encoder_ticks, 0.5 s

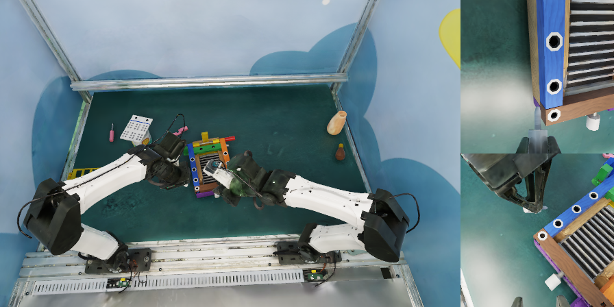R joints 56 67 42 -20 -5 -4, 180 -21 157, 33 63 -70, 88 -48 -1, 24. L joints -39 83 56 -44 7 -49, 231 93 105, 17 -30 -94, 13 -94 32, 13. Camera -196 -40 946, 54 -3 -84, -5 -100 0
2683,2808,2530,1819,1995,2006,24,1608,2994,2686,1548,2131,1490,13

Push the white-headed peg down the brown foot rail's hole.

2688,2816,2519,1848,2015,2016,23,1720,3201,2924,1255,2465,1240,0
